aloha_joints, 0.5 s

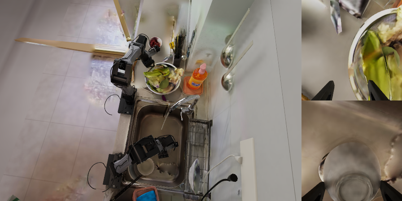R joints 36 124 48 -2 6 17, 273 -45 90, 21 4 -98, 31 -95 2, 90. L joints 81 81 55 -48 26 40, 113 501 318, 45 16 -88, 57 -81 15, 56. Camera 203 -189 1428, -5 35 -94, 99 14 0
[1.408, 1.414, 0.952, -0.831, 0.453, 0.700, 0.61, 0.628, 2.171, 0.836, -0.027, 0.099, 0.293, 0.97]

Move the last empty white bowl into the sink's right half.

[1.408, 1.414, 0.952, -0.831, 0.453, 0.700, 0.62, 0.410, 2.120, 0.694, 0.120, 0.052, 0.099, 0.53]
